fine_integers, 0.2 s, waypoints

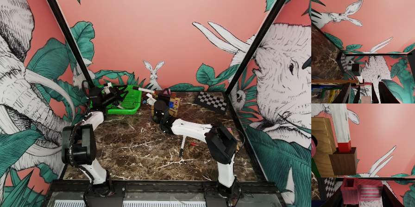R 444 -10 292, 96 -27 1, -1 -1 100, 55. L 477 231 293, 70 -72 -2, 0 -3 100, 43. Camera -122 54 879, 64 0 -77, 1 -100 1
44415,-1023,29214,13282,9951,10177,5516,47702,23072,29287,15090,5977,6144,4299

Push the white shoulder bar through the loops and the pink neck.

44402,-1004,29215,13270,9934,10176,1393,48280,22786,28066,15098,6180,6021,4412
